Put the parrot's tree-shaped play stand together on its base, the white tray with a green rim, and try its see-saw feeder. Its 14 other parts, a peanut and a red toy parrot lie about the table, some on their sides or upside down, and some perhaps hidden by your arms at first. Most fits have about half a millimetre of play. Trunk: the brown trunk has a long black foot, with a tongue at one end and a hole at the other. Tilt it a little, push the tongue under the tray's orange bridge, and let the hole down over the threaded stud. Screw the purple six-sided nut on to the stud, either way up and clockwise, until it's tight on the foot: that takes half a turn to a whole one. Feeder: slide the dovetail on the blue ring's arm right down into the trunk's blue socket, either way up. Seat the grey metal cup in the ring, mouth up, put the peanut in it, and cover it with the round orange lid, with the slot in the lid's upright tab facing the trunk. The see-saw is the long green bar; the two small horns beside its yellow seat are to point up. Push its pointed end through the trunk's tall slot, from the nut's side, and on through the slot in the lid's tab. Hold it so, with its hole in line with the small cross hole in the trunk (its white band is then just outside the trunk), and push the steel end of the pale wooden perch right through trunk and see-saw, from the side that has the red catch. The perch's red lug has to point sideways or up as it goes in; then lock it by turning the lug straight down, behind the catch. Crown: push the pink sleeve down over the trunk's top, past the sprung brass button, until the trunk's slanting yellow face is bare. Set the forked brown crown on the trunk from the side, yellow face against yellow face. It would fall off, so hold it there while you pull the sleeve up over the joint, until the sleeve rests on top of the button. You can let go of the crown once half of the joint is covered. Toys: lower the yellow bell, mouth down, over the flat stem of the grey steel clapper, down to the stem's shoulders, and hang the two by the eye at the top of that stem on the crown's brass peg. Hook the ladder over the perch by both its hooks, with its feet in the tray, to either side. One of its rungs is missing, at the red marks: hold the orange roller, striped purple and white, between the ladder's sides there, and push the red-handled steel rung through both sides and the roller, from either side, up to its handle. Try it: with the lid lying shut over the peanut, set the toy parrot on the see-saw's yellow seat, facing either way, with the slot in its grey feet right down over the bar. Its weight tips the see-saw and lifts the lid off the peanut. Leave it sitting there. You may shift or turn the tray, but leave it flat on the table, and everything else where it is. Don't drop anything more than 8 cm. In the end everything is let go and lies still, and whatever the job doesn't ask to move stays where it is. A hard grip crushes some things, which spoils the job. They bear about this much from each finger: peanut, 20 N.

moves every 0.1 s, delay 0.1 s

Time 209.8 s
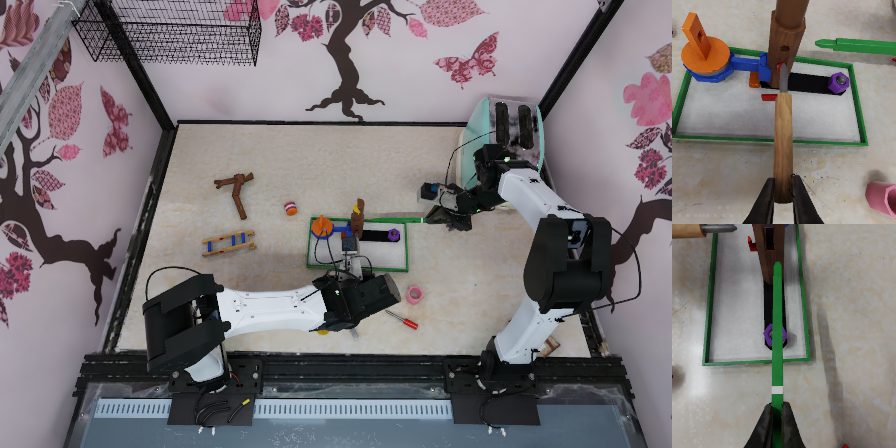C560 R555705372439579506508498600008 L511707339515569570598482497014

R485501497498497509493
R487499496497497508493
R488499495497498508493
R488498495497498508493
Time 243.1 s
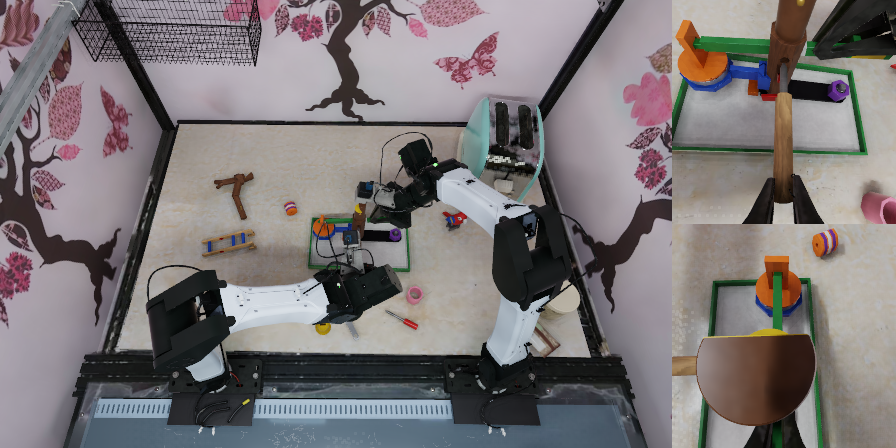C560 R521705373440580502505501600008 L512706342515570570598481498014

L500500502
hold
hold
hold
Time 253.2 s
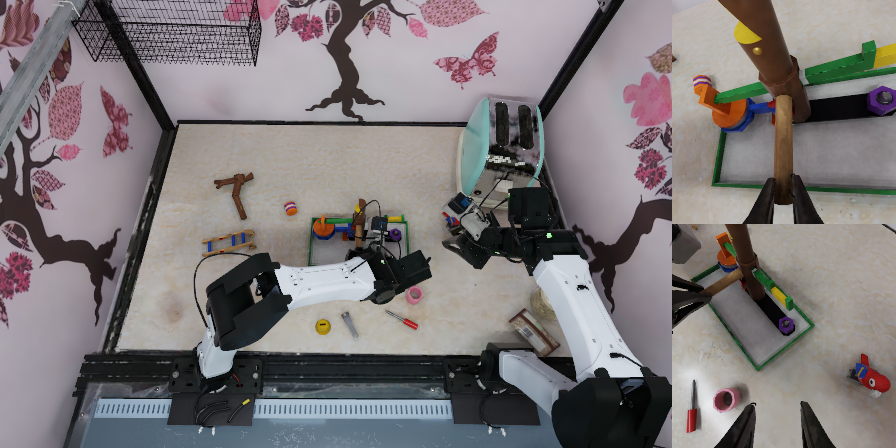C560 R560686350448574543565501576033 L512706352486567573597525496013

L501494506500499478490
L501495506501498480490
L501495506501498481490
L500495505501498481490
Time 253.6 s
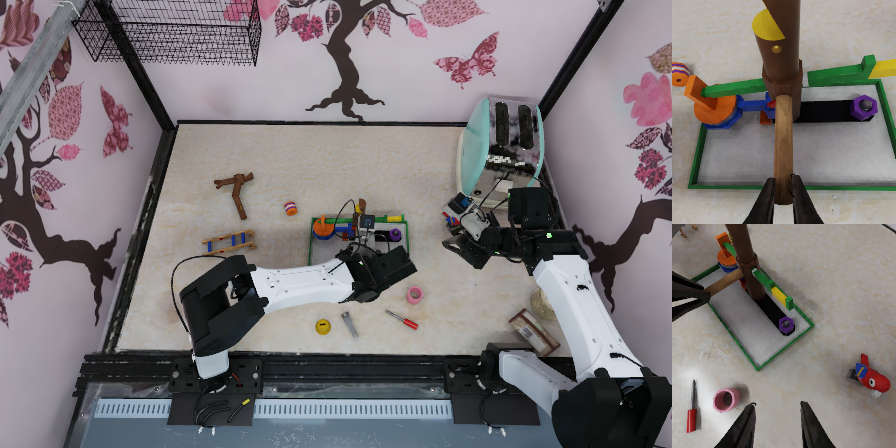C560 R560686350448574543565501576033 L512706352499570572600506496013

L500495505500498481490
L500495505500498480490
L500495505500498480490
L500495505501498480490
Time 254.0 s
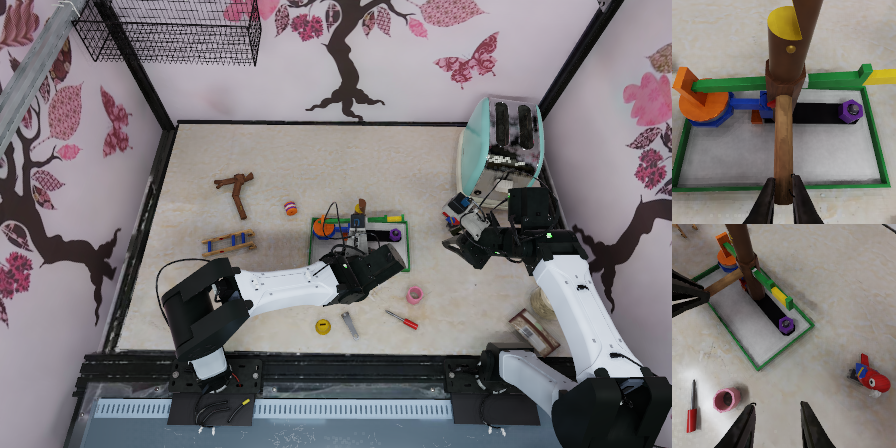C560 R560686350448574543565501576033 L512706352509570571600492495013

L500495505501497480490
L500494505500497480490
L500494505500497481490
L500494505500498481490
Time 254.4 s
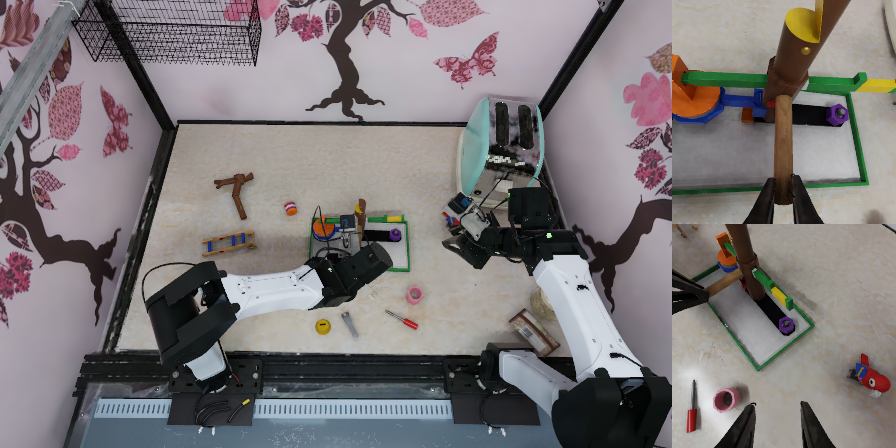C560 R560686350448574543565501576033 L512706352521567571597475495013

L499494505501498481490
L499494505501498480490
L499494506500497480490
L499494506500497480490
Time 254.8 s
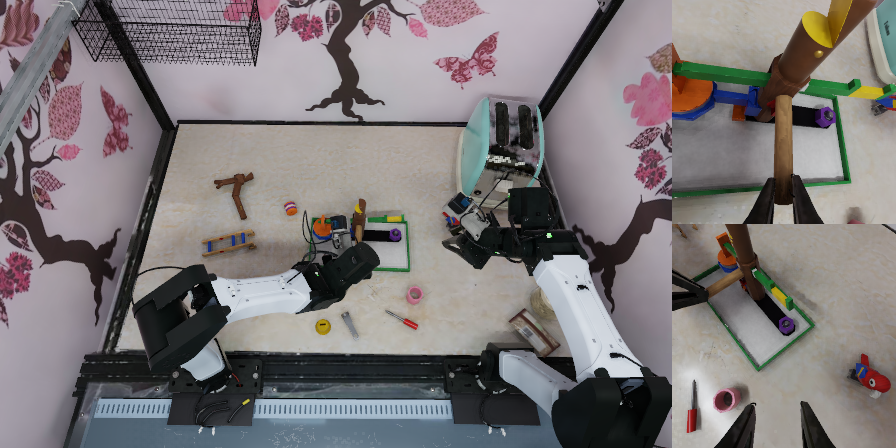C560 R560686350448574543565501576033 L512707352532564570591460495013

L499494505500497480490
L499494505500498480490
L499494505500498480490
L499494505500498481490
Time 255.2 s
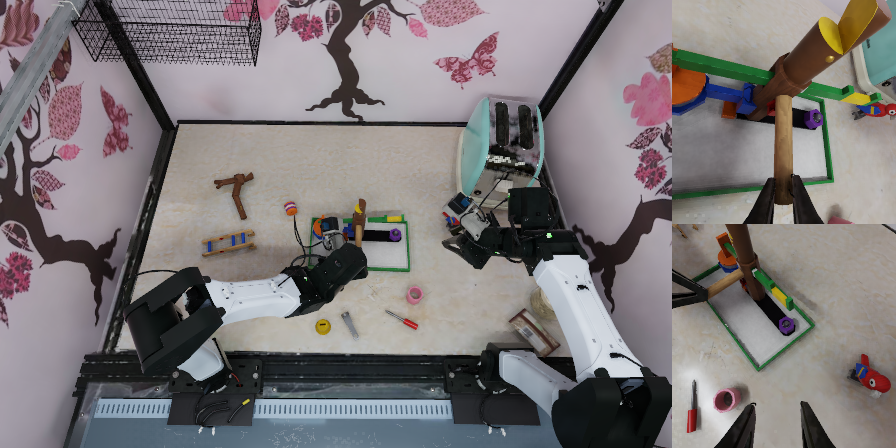C560 R560686350448574543565501576033 L512707352541559570584446496013

L499494505500497481490
L498494505500497481490
L498494505500498480490
L499496503500499485490
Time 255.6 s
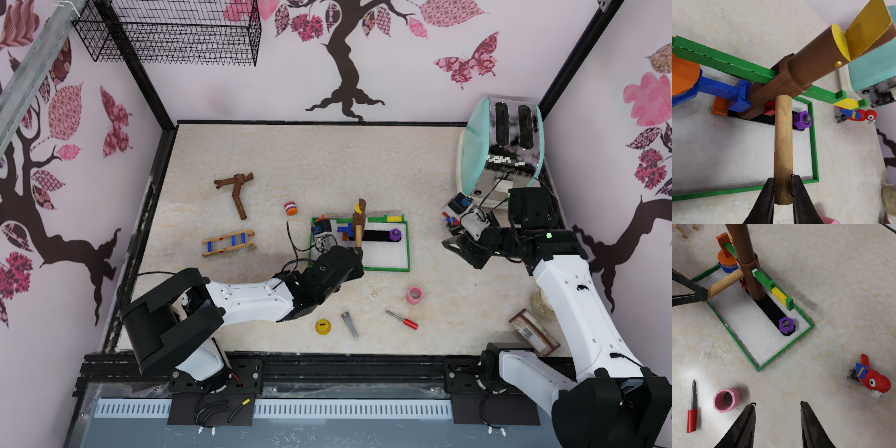C560 R560686350448574543565501576033 L512707352550552569575434496013

L501498500499500490490
L501499499498500494490
L501499500499500496490
L501499500499500496490
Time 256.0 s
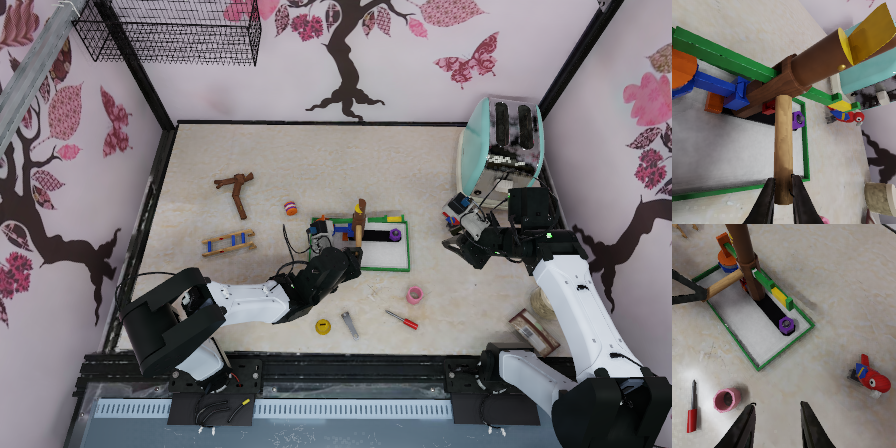C560 R560686350448574543565501576033 L512706352553549569570428497013

L500499500499500496490
L500499500499500497490
R510497498500501500500 L500499501500500497526
R521495496500503501500 L500499501500500498526
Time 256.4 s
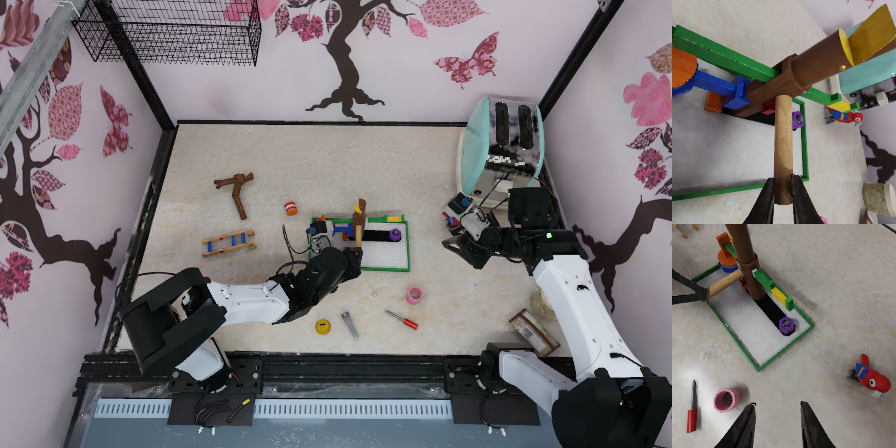C560 R560686350448574543565501576033 L512707352554549569569427498015

R531492493501504501500 L498495495500500500521
R533488491502502501500 L498488490501501502500
R532485488503501502500 L499486485500503505500
R532484486504501503500 L501484483500504506500
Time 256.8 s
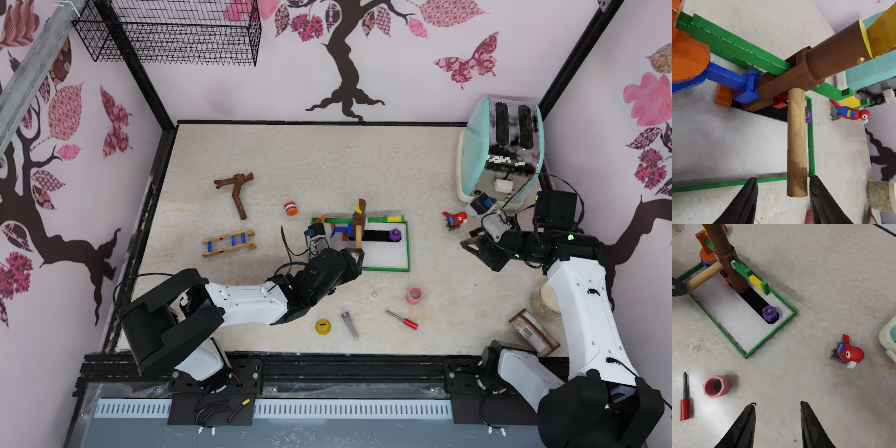C560 R572685349452573548571502570033 L510708350553552567570429499038

R518489487503499503500 L505491483498506512500
R504493490502496502500 L510497485496508516500
R493495493501494501500 L514501486494510520500
R494496496501495501500 L514507485492512522500
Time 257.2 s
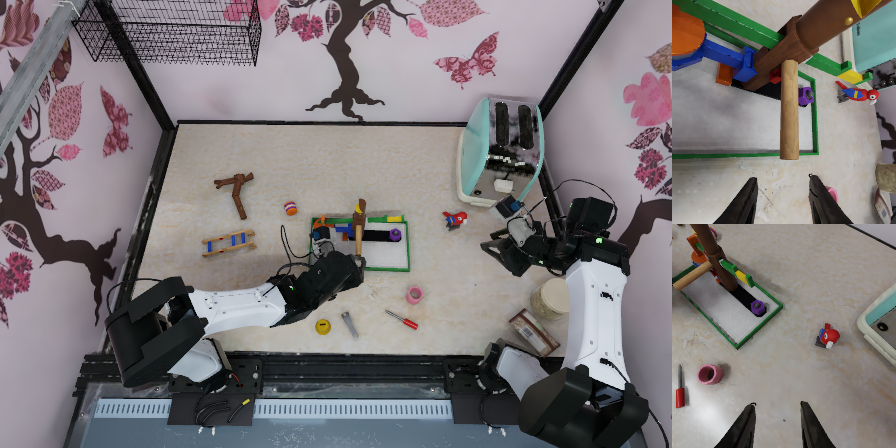C560 R579682346452571552574501567033 L512707344552560561577436498038

R496496498501497500500 L512517481490513525524
R497496499 L509521478488514526524
R498497499 L509517477488515526515
R498498499 L511512479488515525500
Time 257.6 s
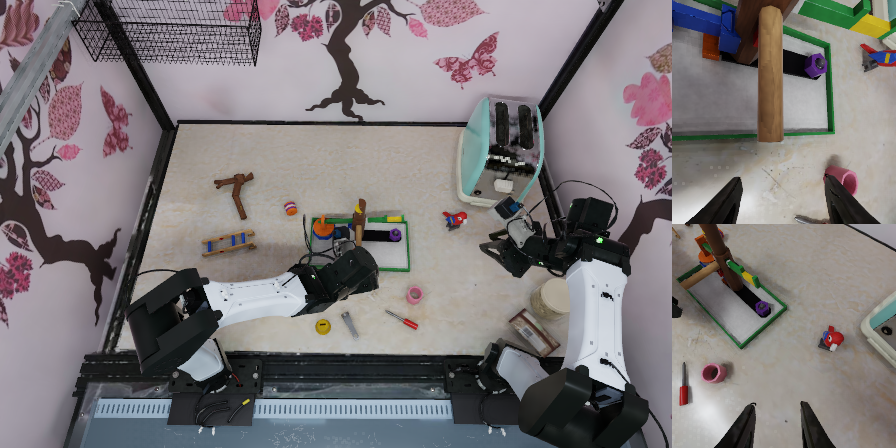C560 R579682346451571551572501569033 L516711341544574551587451496060

L513507480488516525500
L514506480487517525500
L513505480486517525500
L511505478485518525500
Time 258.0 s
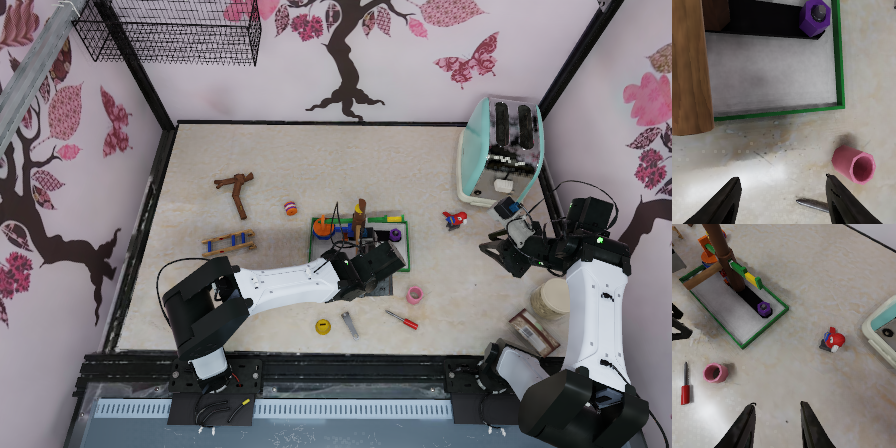C560 R578681345450570551572501570033 L523714336530589534595473488062

L517504482486519523500
L524501486486520521500
L520500489489517516500
L518499490491515512500
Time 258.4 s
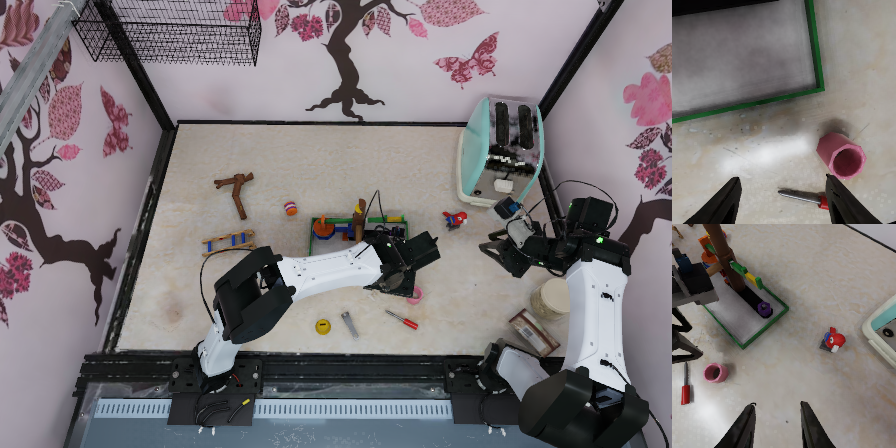C560 R578681345450570551572501570033 L534715334517597518596488476062

L513499489493513509500
L517498492494512507500
L517498494496511505500
L514498494497509505500
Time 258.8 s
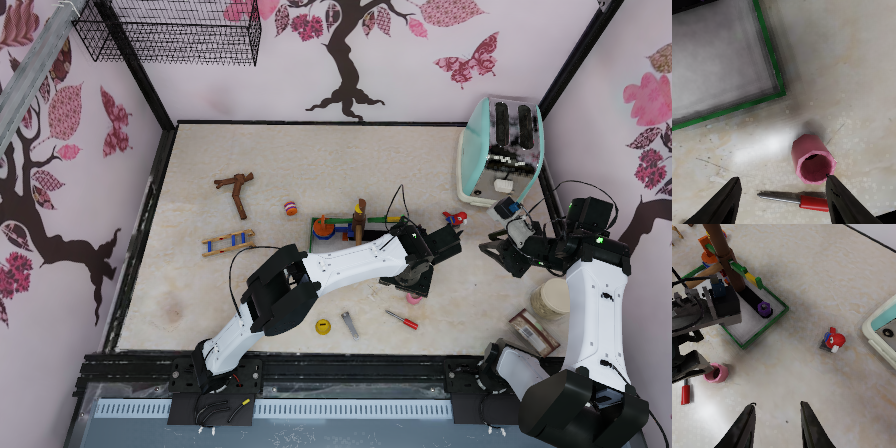C560 R578681345450570551572501570033 L541715334513599511594491467062

L508498493497508505500
L505500491496508506500
L503501489495508507500
L503503489495508508500
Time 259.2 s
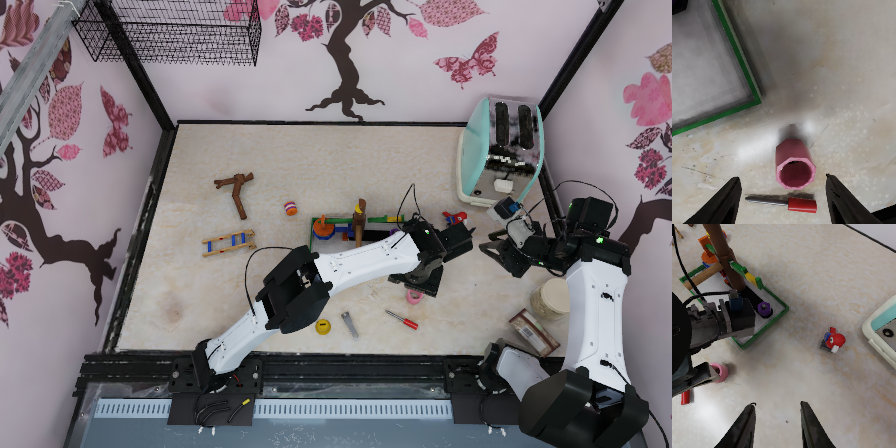C560 R578681345450570551572501570033 L545715334512599508593492463062

L502503487495508509500
L501503487494509510500
L499503487494508510500
L495502488495507508500
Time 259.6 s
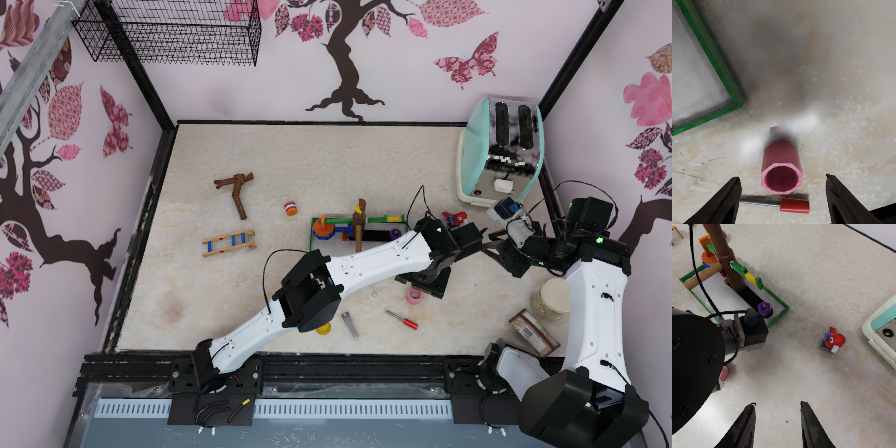C560 R578681345450570551572501570033 L549716333507600503591495458062

L489501488496505507500
L489499489498504506500
L493498492499504504500
L495497492499504503500
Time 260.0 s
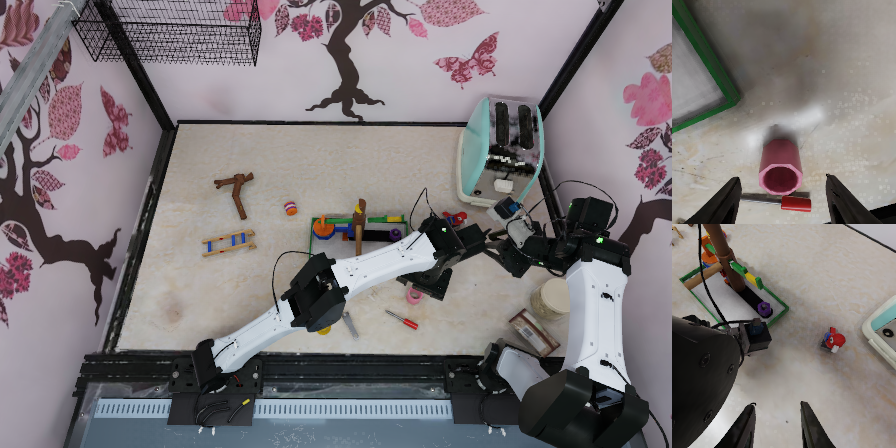C560 R578681345450570551572501570033 L548718332503600500590498457062

L495497493499503503500
L497497494500503502500
L498497497
L500497499
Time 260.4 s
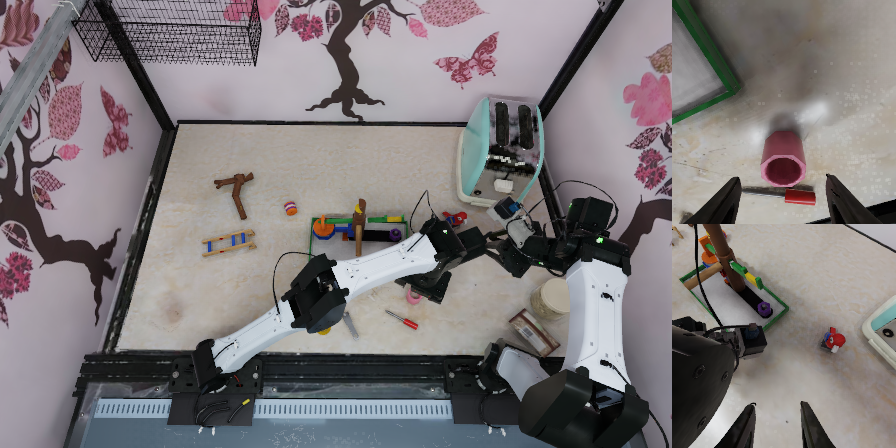C560 R578681345450570551572501570033 L547718330500600499589500454062

L500497501
L500497501
L500497501
L500497501
L500497501
L500497501
L500497501
L500497501
L501497501
L501497501
L501497501
L501497501
L501497501
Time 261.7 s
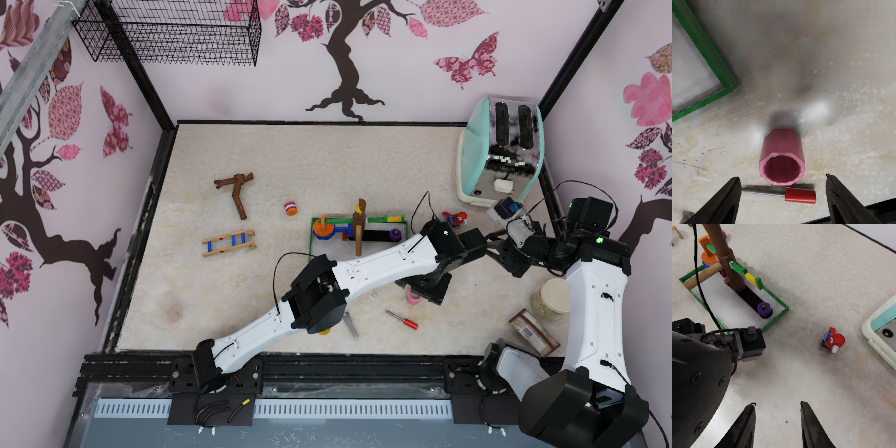C560 R578681346450570551572501570033 L547718330500600499588500453062

L501498500
hold
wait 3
L500505501
L499510500
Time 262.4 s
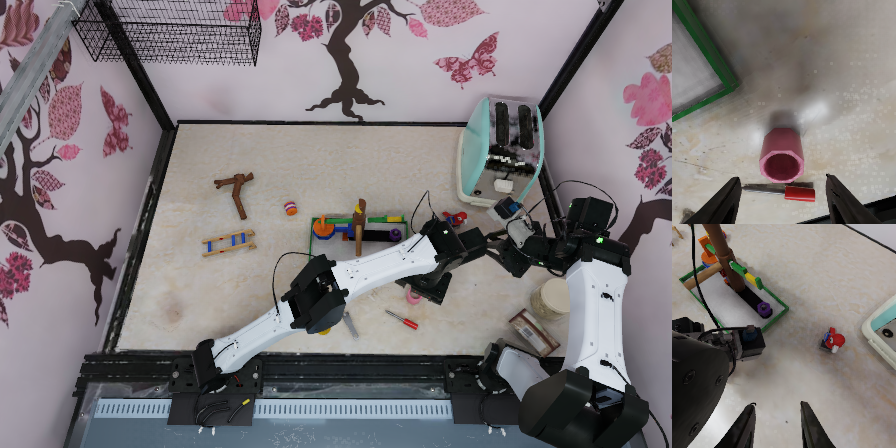C560 R578681346450570551572501570033 L547717330500600499588500453062

L499515500
L502517501
L505515503
L505513503
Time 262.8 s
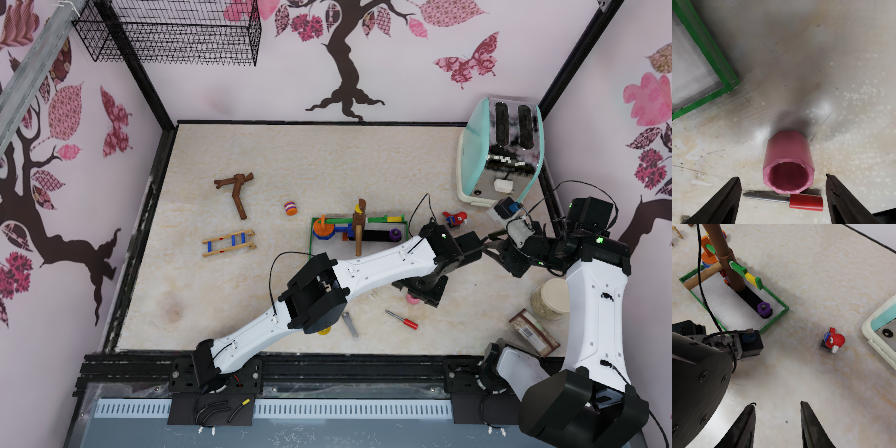C560 R578681346450570551572501570033 L545721329499600499588501453062

L504512502
L504511501
L504508501
L503508501
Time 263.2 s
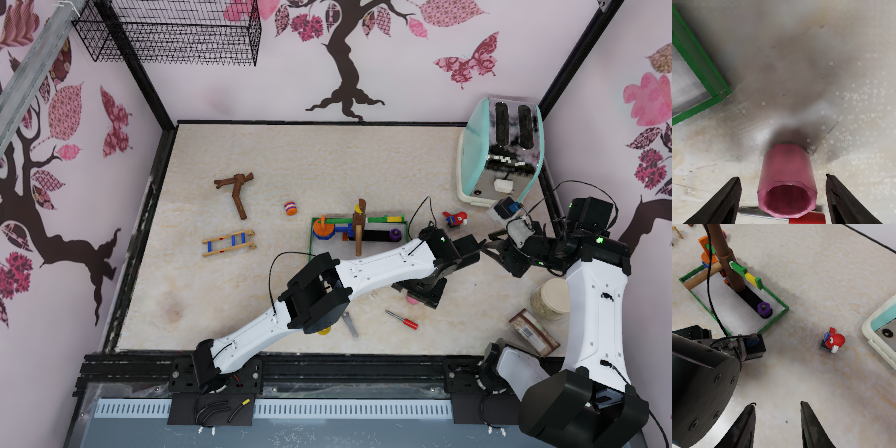C560 R578681346450570551572501570033 L546724330499600499588500453062

L503509501
L502507501
L503505501
L502504501
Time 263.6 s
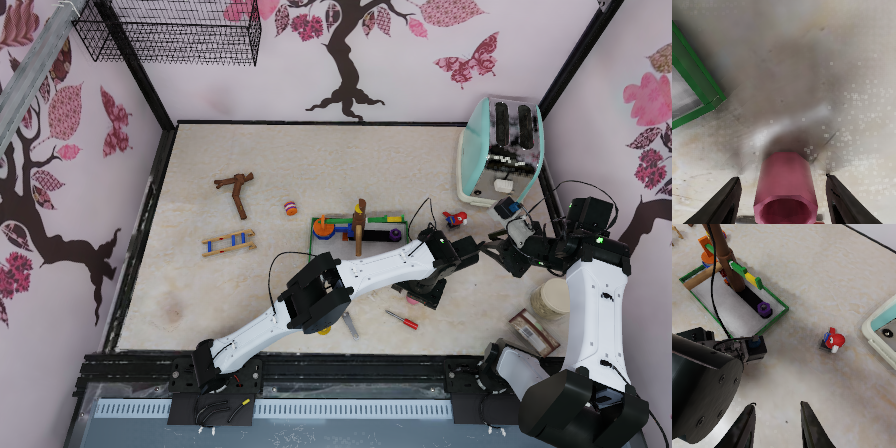C560 R578681346450570551572501570033 L546726330500600499588500453062

L501503501
L501503500
L501503500
L500503500
L499503500
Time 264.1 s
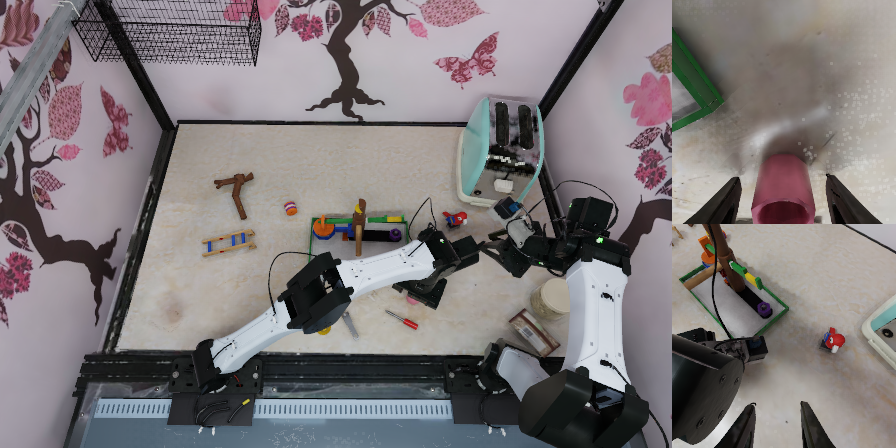C560 R578681346450570551572501570033 L547726330501600500588499453062

L499503500
L500501500
hold
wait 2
L500500500499500500460
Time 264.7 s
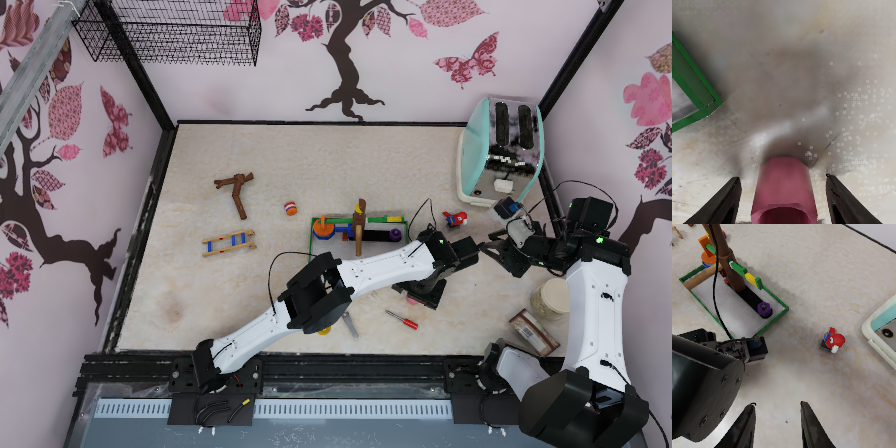C560 R578681346450570551572501570033 L546727330500600500588499453062

L500500500499500500460
L501500499499500500460
L501500499499500500467
L501500499499500500467
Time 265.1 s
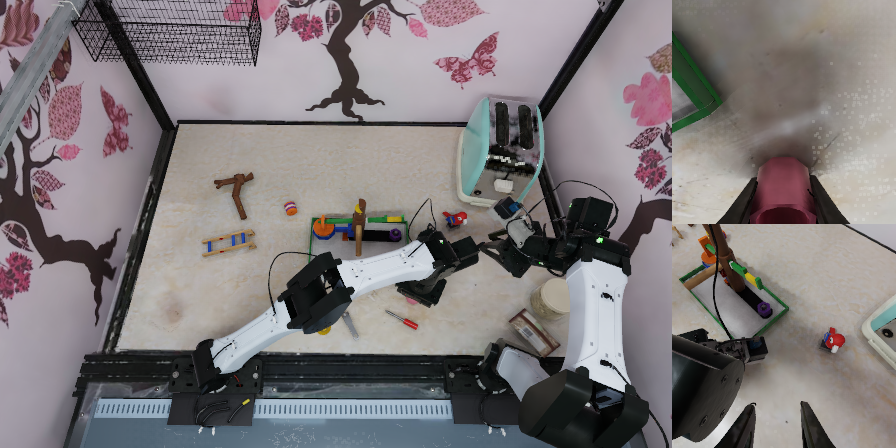C560 R578681346450570551572501570033 L546727330500600500588499453035

L500500499499500500467
hold
L499502499
L499502499
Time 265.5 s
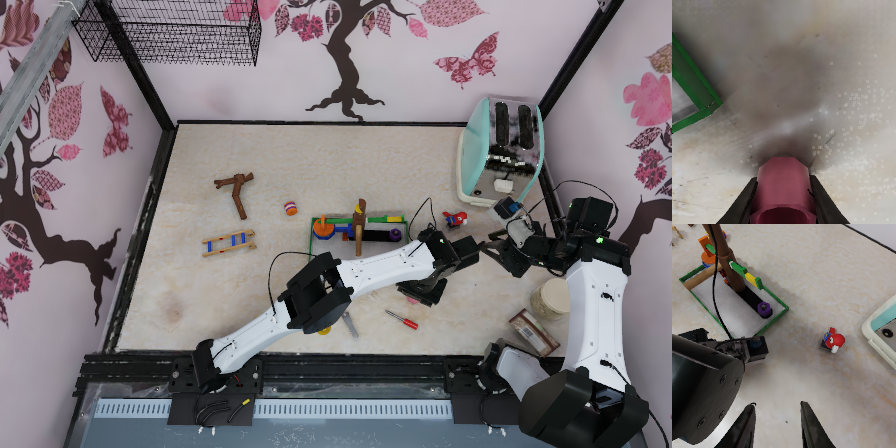C560 R578681346450570551572501570033 L547726330501600500588499453035

L499502499
L499503499
L499503500
L499503500
L499503500
L499503499
L499503499
L499503500
L499503500
L499503500
L499503499
L499503500
L499503500
L499503500
L499503499
L499503499
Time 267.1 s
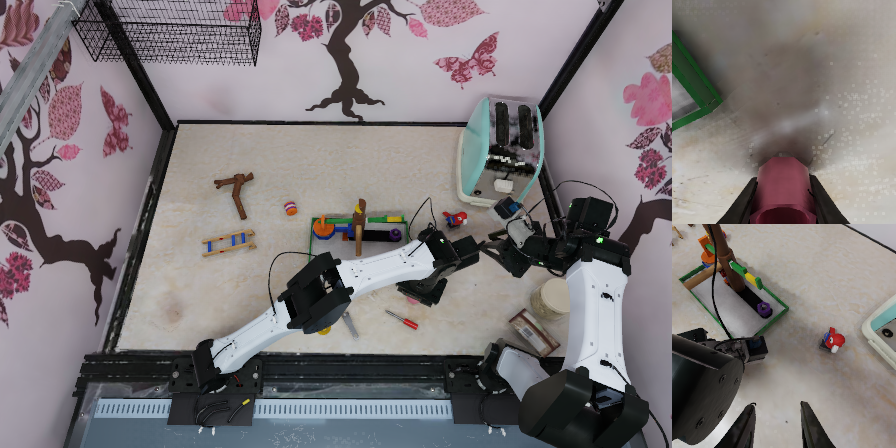C560 R578681346450570551572501570033 L547726330501600499588499453035

L500502500
hold
L502499501
L502499501
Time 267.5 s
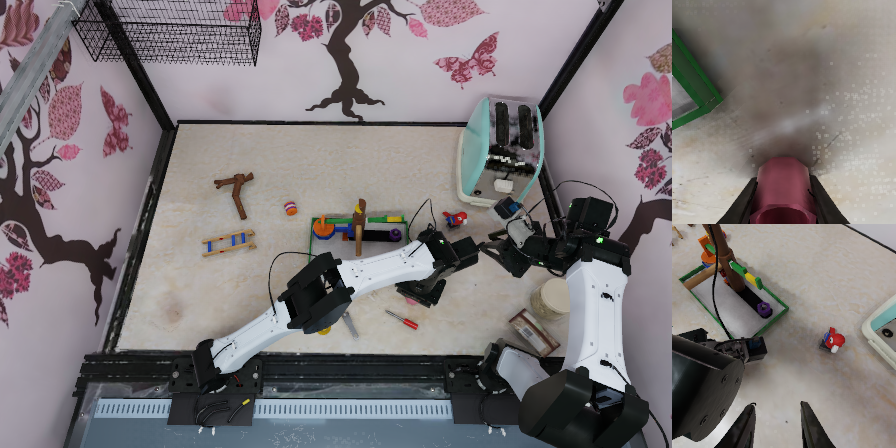C560 R578681346450570551572501570033 L546727330500600499588500453035

L502499501
L502499501
R494494504499503504524 L502499501
R489489507498506508524 L502499501
R482482511497509512514 L502499501
R487484510498508510500
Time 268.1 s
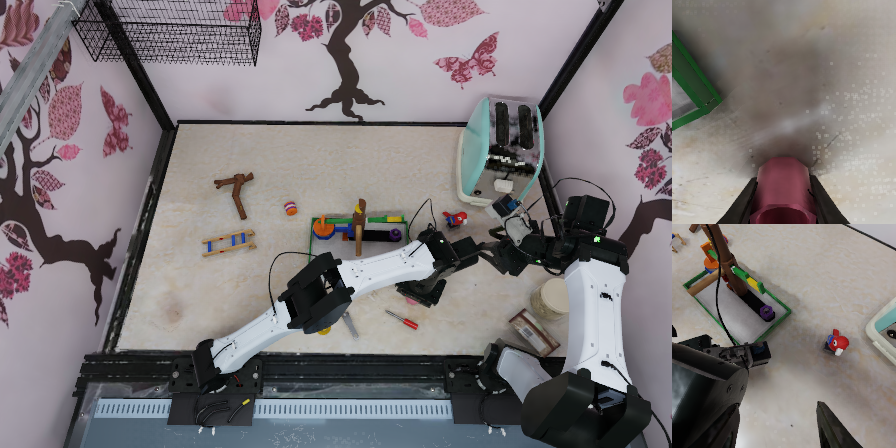C560 R576680346449570550573505568056 L546727330500600499588500453035

R493488508499506507500
R495491504500503506500
R496493502501501505500
R496494502501499504500
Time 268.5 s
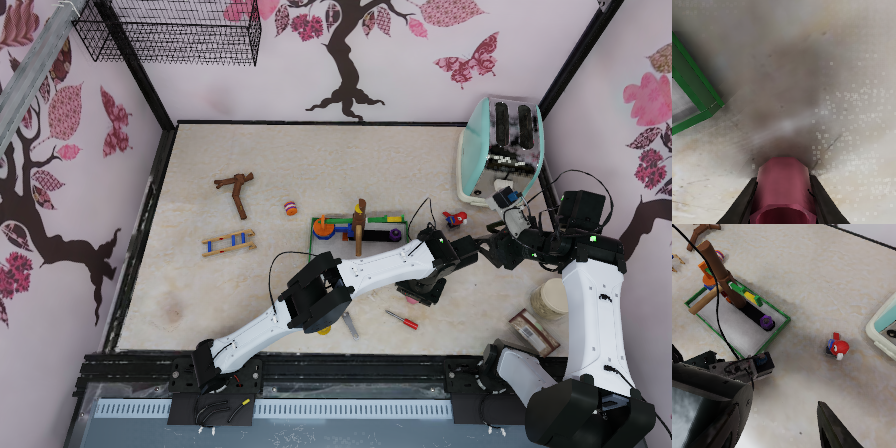C560 R575678348449569552577510563056 L546727330500600499589499454035

R496494502502499503500
R496494501502499503500
R496496501501499503500
R497497500
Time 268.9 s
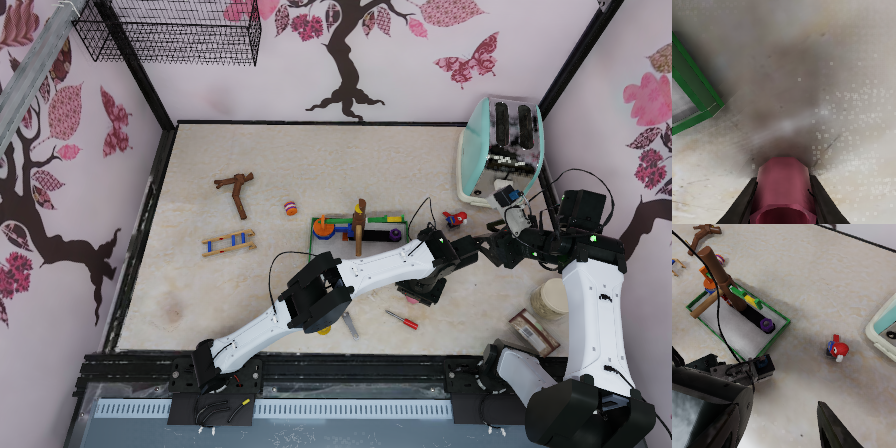C560 R574677349449568553578510562056 L546727330500600499589499454035

R497497500
R497497500
R497498500
R497498499
R498499499
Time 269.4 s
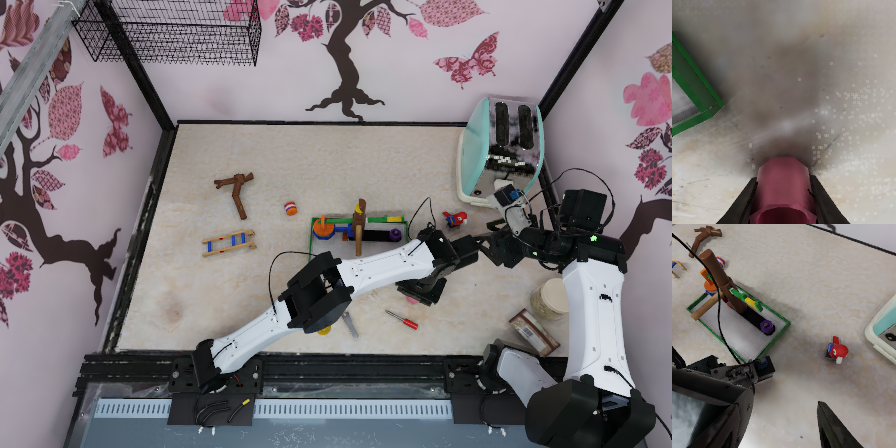C560 R574677349448567553577510562056 L547726330501600499589499454035

R498499499
R498499499
R498499499 L499496499
R498499499 L499492499
R498499499 L499483500501500499490
R498500499 L498474501
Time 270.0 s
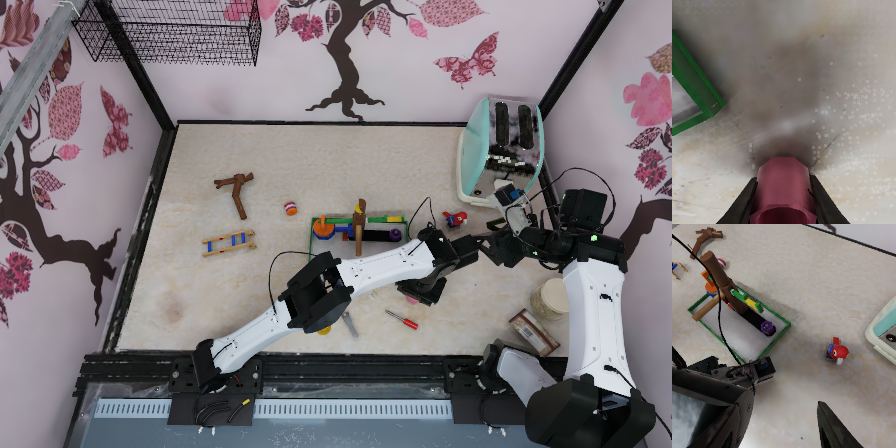C560 R574676349448566553577510563056 L546726330500600499589499454035

R498502498 L497463507505500494490
R499504498 L497452513508500488490
R501506497 L499450516510501485490
R506509499498502496500 L501441521513501482490
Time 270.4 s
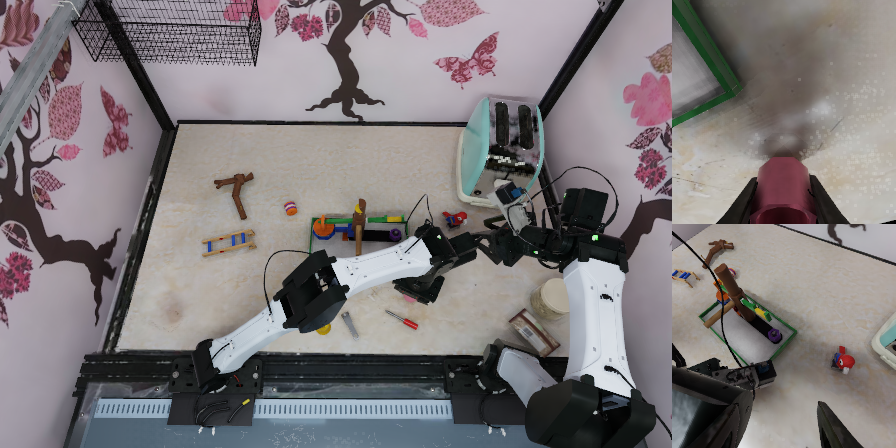C560 R572674349443563553575513565056 L544721330501600499588498453035

R508509500498503494500 L501441528514500481490
R508509501498503494500 L497444531514499482490
R508509501499503494500 L497457526512499486490
R507507501499502495500 L497456525512499486490
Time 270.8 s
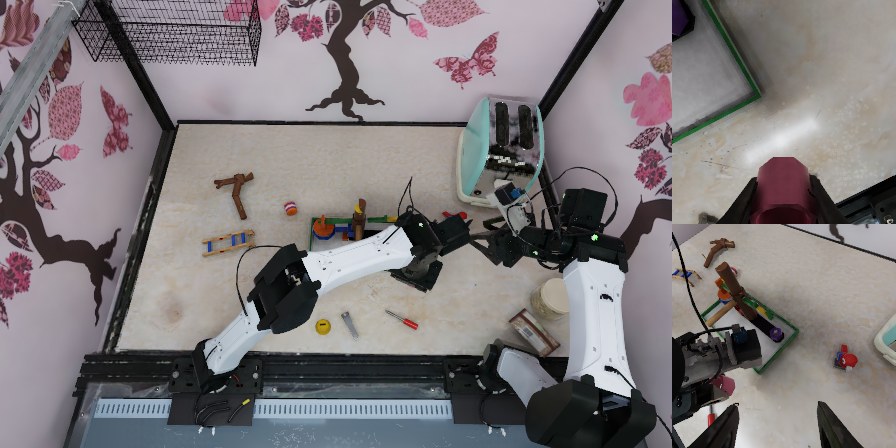C560 R572675348444564553575513565056 L543707335517598508587489452035

R505505501499501497500 L497454525513499486490
R503502501 L495448527515499484490
L496452524513498486490
L495449525514498485490
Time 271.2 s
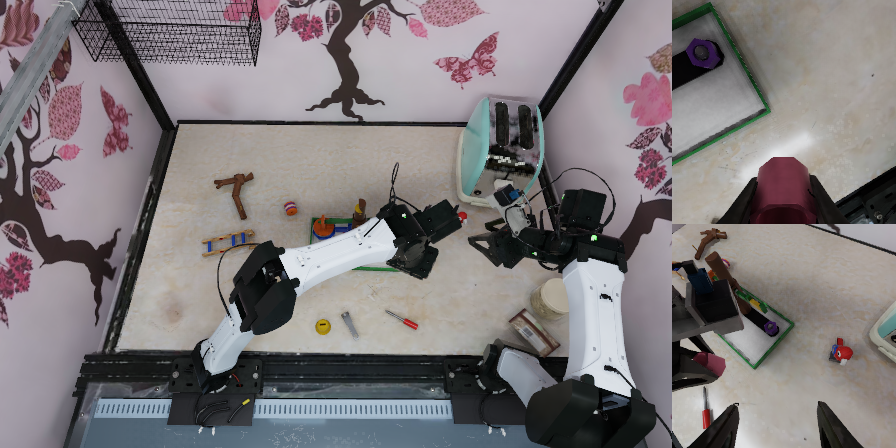C560 R573677348447566552576512563056 L542698340527595516586484451035

L494449526515498484490
L490448527516498484490
R496498504500502503500 L488442530519497482490
R492497507499504506500 L488438531521497480490
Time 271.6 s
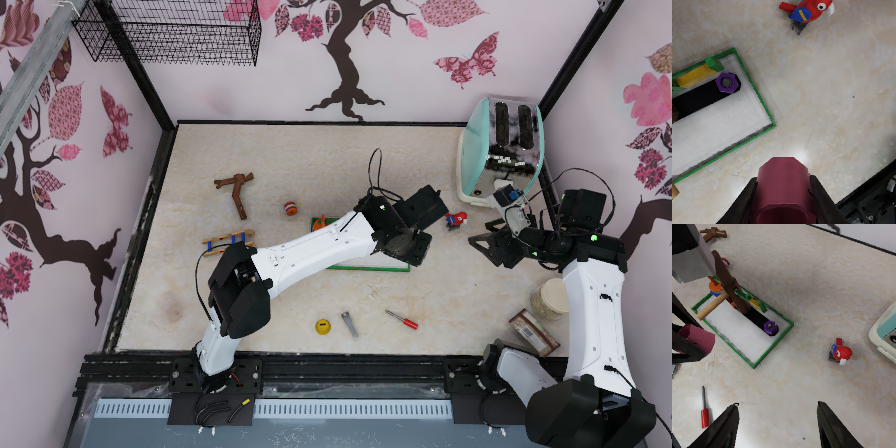C560 R573677348447566552576511564056 L539688345537589525585479451035

R490496508498505508500 L489443528520497482490
R486492511498507511500 L488444529521497481490
R483488514498508514500 L487444531522496481490
R483488514499507513500 L487451527520497483490
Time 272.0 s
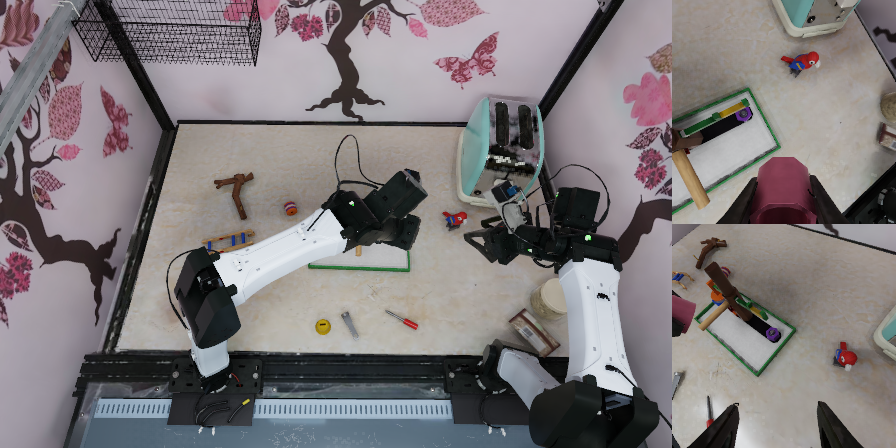C560 R571676351445564553578516560056 L535677352548579538582474449035

R480484516499508516500 L486446529523496481490
R477481518498508519500 L484443529525495479490
R481483515499506517500 L486450524521496483490
R479481515497506519500 L484447526524495481490
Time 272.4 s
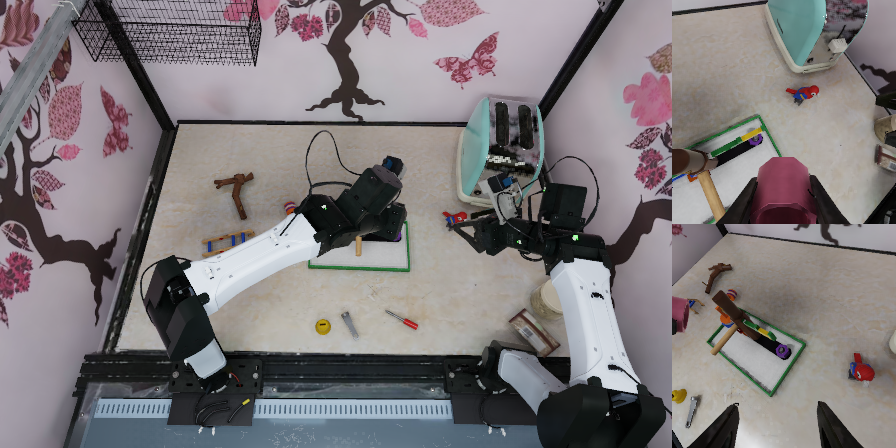C560 R565674355441559556579527555056 L529670358555566550581472448035

R475482516495506521500 L482445527527494480490
R469482515491505524500 L472462525529492480490
R468483514489505526500 L468470526532490480490
R470483514488505526500 L468481525531489484490
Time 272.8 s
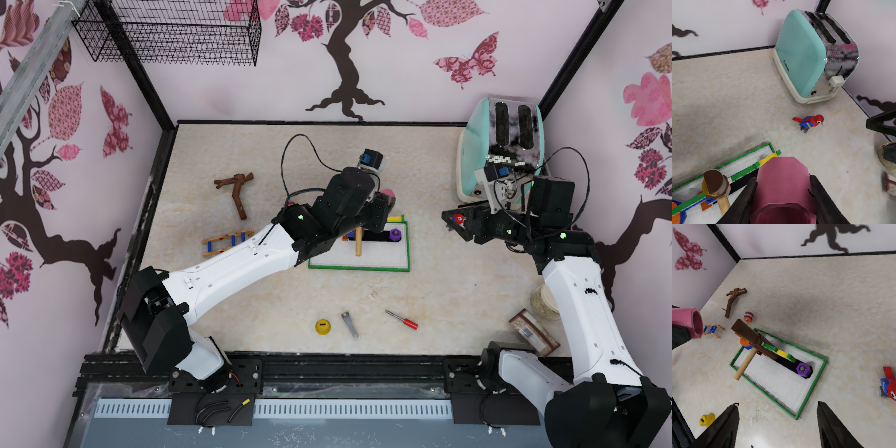C560 R559671358435552556576541550056 L524666363559552561580471447035

R471483512487504525500 L471484525529488487490
R478484510490503519500 L480474521525490488490
R478484510489502519500 L480463523527490485490
R475483510488502520500 L478456525530490482490
